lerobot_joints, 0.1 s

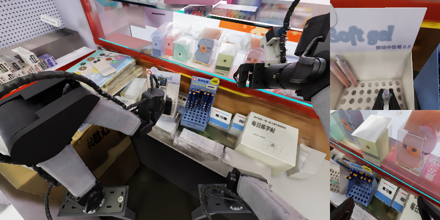R joints -18 53 65 -49 -14 -11, 277 -276 196, 82 0 -58, 0 -100 0, 93. L joints -40 97 35 42 -19 -7, 373 -13 17, 89 -32 -31, -34 -94 1, 10. Camera -82 2 454, 65 -2 -76, -2 -100 1
{"right_j1.pos": -17.8, "right_j2.pos": 52.5, "right_j3.pos": 64.9, "right_j4.pos": -48.7, "right_j5.pos": -14.4, "right_j6.pos": -10.8, "right_grip.pos": 100, "left_j1.pos": -39.9, "left_j2.pos": 96.6, "left_j3.pos": 35.3, "left_j4.pos": 42.4, "left_j5.pos": -19.1, "left_j6.pos": -7.4, "left_grip.pos": 10}

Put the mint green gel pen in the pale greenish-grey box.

{"right_j1.pos": -17.8, "right_j2.pos": 52.5, "right_j3.pos": 64.9, "right_j4.pos": -48.7, "right_j5.pos": -14.4, "right_j6.pos": -10.8, "right_grip.pos": 100, "left_j1.pos": -39.9, "left_j2.pos": 91.4, "left_j3.pos": 37.5, "left_j4.pos": 34.6, "left_j5.pos": -19.1, "left_j6.pos": -7.4, "left_grip.pos": 1}
